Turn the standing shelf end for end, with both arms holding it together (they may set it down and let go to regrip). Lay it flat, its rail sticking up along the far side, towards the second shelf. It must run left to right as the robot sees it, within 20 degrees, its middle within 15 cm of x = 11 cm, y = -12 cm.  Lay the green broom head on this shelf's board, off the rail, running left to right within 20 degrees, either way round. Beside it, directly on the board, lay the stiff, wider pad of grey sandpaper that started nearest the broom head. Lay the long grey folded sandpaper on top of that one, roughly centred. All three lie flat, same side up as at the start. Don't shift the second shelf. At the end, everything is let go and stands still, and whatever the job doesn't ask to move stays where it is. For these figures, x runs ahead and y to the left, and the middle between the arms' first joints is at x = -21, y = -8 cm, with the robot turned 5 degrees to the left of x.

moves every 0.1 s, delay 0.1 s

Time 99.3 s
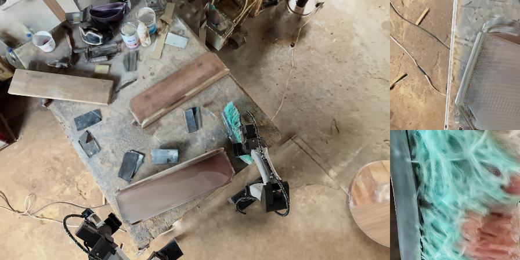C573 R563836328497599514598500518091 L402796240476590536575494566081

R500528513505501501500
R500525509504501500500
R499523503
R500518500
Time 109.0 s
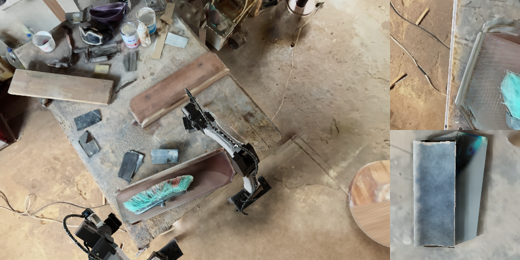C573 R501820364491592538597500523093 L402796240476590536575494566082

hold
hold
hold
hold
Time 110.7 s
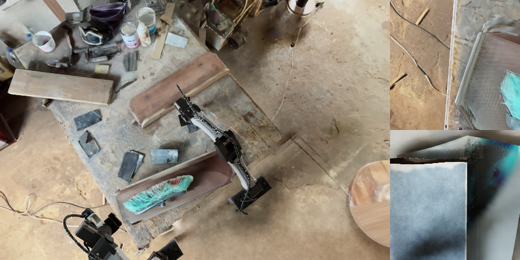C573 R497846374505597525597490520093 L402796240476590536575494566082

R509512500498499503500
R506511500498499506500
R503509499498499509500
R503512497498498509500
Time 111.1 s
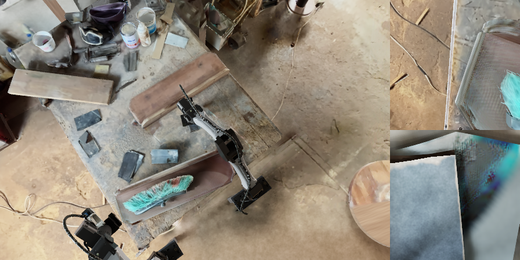C573 R499850374502597523598493519093 L402796240476590536575494566082

R502510497498498506500
R502508497498498503500
R502507497
R502507495
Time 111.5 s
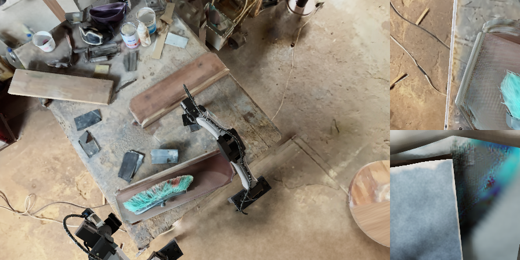C573 R499851375496597523598499519093 L402796240476590536575494566082

R502507494
R502507494
R502507494498499500460
R502507494498499499460
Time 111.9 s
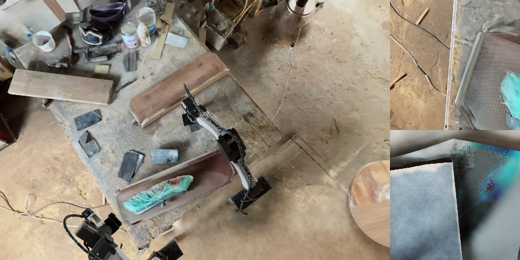C573 R499851375495597524598500520083 L402796240476590536575494566082

R503507493498499499465
R503507493497499499477
R503507493497499499477
R503507493497499498477
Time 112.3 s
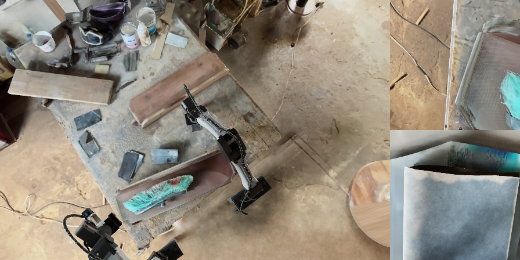C573 R499851375494597524598501520062 L402796240476590536575494566082

R503504493497499498490
R503501493497500498490
R503492492497500498490
R502483492497500499490
R502478492
R501474493
R499476496
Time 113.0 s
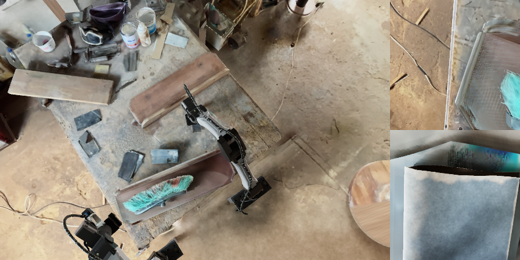C573 R500850374497598521598499520062 L402796240476590536575494566082

R497477499
R495478501502500502490
R495478502503500503490
R494478503503500503490
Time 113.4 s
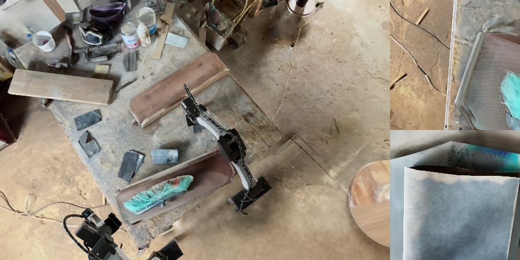C573 R501850372498598519598498520062 L402796240476590536575494566082

R494479504503500503490
R494480504504500503490
R495483503503500503490
R498490502
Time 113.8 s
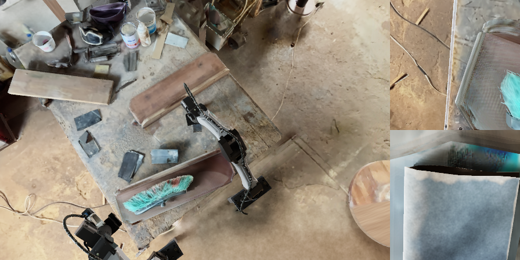C573 R501846373497598520598499520062 L402796240476590536575494566082

R499498501
R500504500
R500504499
R500504499
R500504499
R501504500
R501504500
R500504500
R500504499
R500504500
R501504500
R501504500
R500504500
R500504499
R500503499
R500503500
R501496499
R501488498
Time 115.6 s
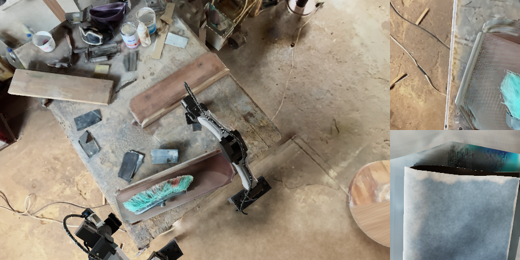C573 R500844373496598522598500520062 L402796240476590536575494566082

R501468496
R501451494
R506438481501492500490
R511432466500484500490
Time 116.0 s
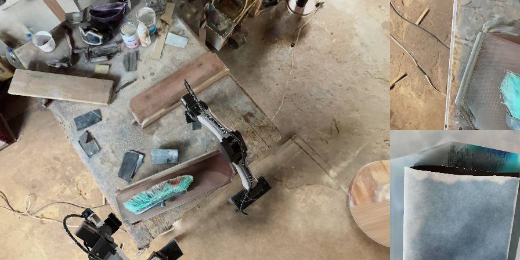C573 R500839374496598521598500520062 L402796240476590536575494566082

R518444445500471500490
R519457433500460500490
R520474428500453500490
R515484433502449502490
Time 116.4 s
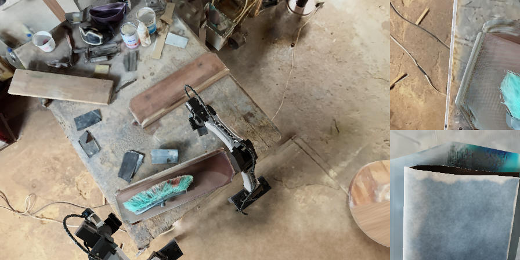C573 R506823358492598517590500544062 L402796240476590536575494566082

R512489436503447503490
R512490437503447504490
R511488437503446505490
R512490436503446506490
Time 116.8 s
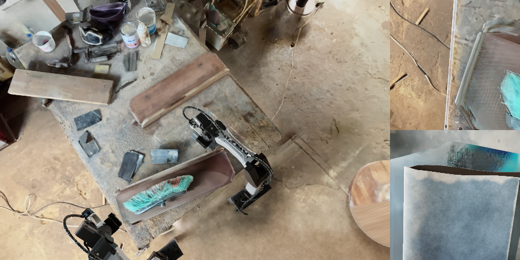C573 R513821337485598510560501580062 L402796240476590536575494566082

R514493434502446505490
R515495432501446504490
R517498430500446503490
R519501428500447503490
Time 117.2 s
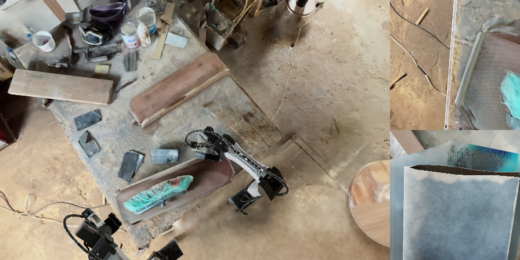C573 R517820318479598502513501599062 L402796240476590536575494566082

R519516437499455502490
R517529448499463502490
R511540469498476501490
R503544485499485503490
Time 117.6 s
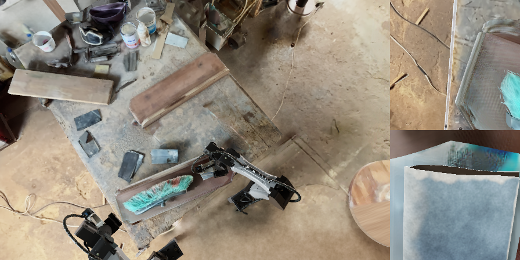C573 R523826300482598491471503596062 L402796240476590536575494566082

R496532496501492505490
R493523498501495505490
R493514499501496505490
R495512498501497504490
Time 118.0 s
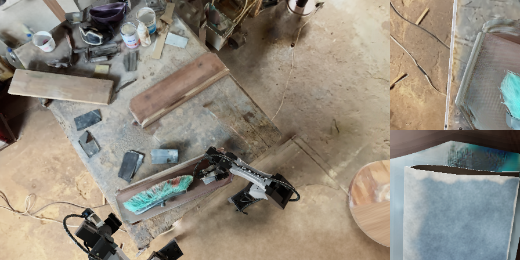C573 R523837298482598490464503593062 L402796240476590536575494566082

R497508496500497503490
R499505495499497502490
R500502494499497502490
R501502493499497502490
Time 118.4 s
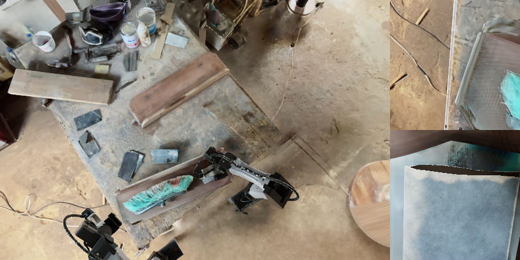C573 R522839299480598492464501593062 L402796240476590536575494566082

R502502493498497501519
R502502493498497501519
R501501494499498501515
R501500495
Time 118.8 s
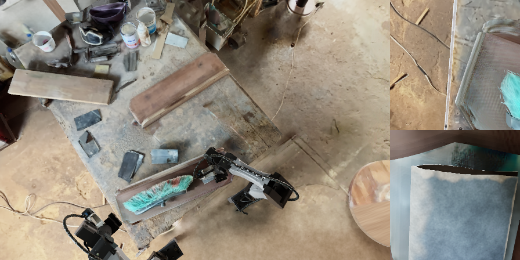C573 R522839298480597491463501593079 L402796240476590536575494566082

R501491497
R501482501
R504460502
R505441504
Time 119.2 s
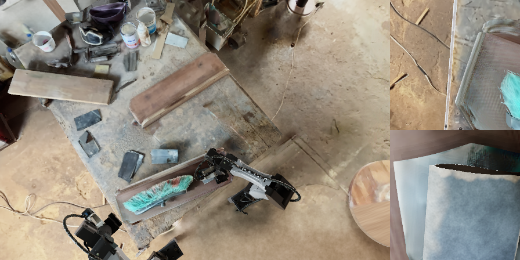C573 R523837297479597490461501592080 L402796240476590536575494566082

R508431504
R514433501498501498500
R518452497496501495500
R518468494495500494500
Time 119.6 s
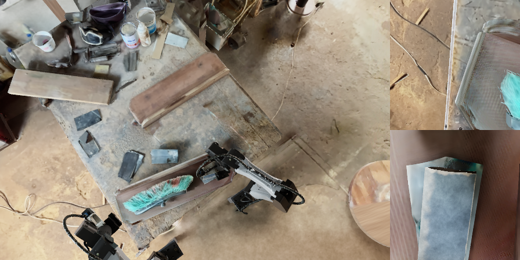C573 R521816300474596493461496592080 L402796240476590536575494566082

R515485494495500494500
R511493496496501495500
R506497499498501497500
R503498501499502498500
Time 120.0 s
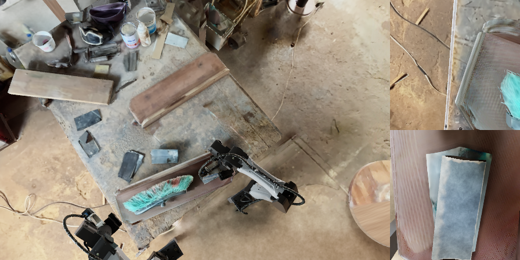C573 R524810298477597490460500592080 L402796240476590536575494566082

R502497502
R502497502
R501498503
R500499502
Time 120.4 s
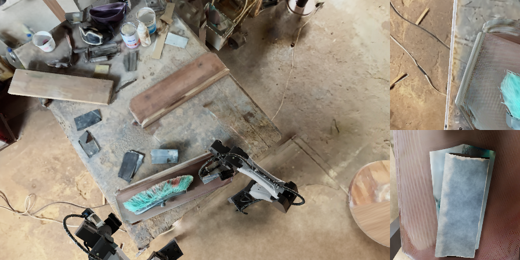C573 R525810298478597489460501592080 L402796240476590536575494566082

hold
hold
hold
hold
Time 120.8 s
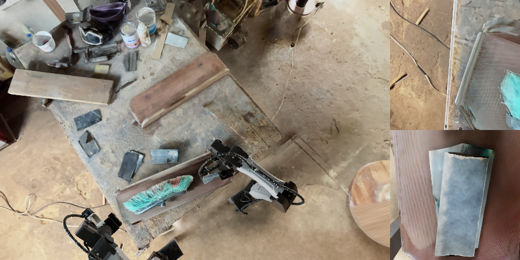C573 R525810298478597489461501592080 L402796240476590536575494566082

hold
hold
hold
hold
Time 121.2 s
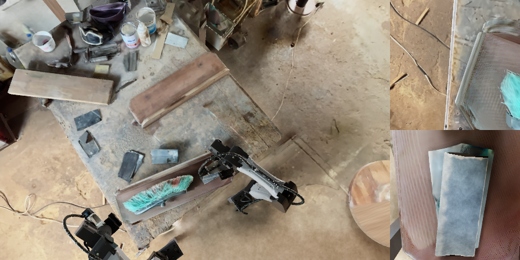C573 R525810298478597489461501592080 L402796240476590536575494566082

hold
hold
hold
hold
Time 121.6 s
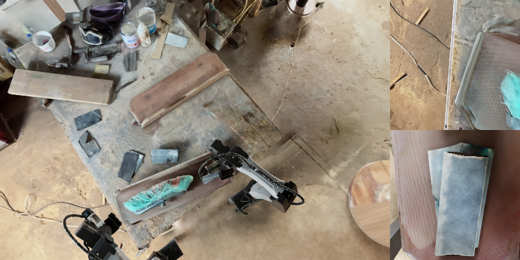C573 R525810298478597490461501592080 L402796240476590536575494566082

hold
hold
hold
hold
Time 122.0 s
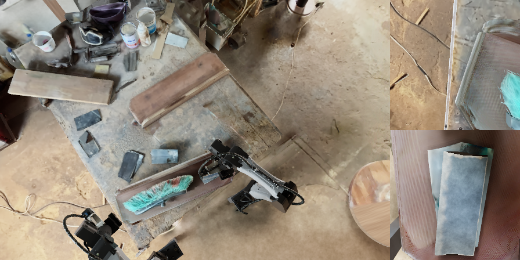C573 R525810298479597490461501592080 L402796240476590536575494566082

done
